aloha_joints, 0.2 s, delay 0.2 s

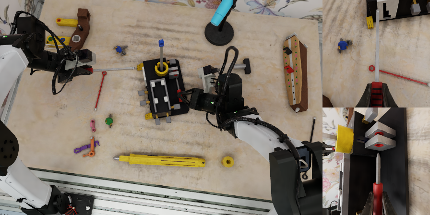R joints 20 117 59 16 -43 38, 397 -35 40, 27 82 -50, 18 -55 -81, 12. L joints 12 118 91 -56 38 88, 428 284 90, 22 -59 -78, -97 -23 -10, 16. Camera 159 1 764, 25 4 -97, 13 -99 -1
[0.206, 2.064, 1.594, -0.980, 0.669, 1.533, 0.17, 0.353, 2.050, 1.029, 0.271, -0.745, 0.663, 0.13]

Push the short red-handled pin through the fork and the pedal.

[0.178, 2.095, 1.572, -1.003, 0.703, 1.485, 0.00, 0.352, 2.053, 1.027, 0.273, -0.749, 0.659, 0.00]
